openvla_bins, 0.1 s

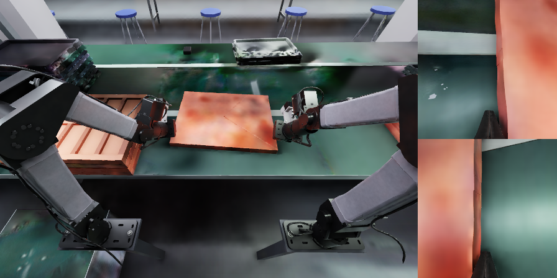R 273 -13 687, -13 16 98, 98 18 10, 0. L -159 -45 718, 20 -10 97, 98 -5 -20, 0. Camera 551, -1 -62 -79

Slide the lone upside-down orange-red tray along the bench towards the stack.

128 128 128 128 128 128 0 128 128 128 128 128 128 0
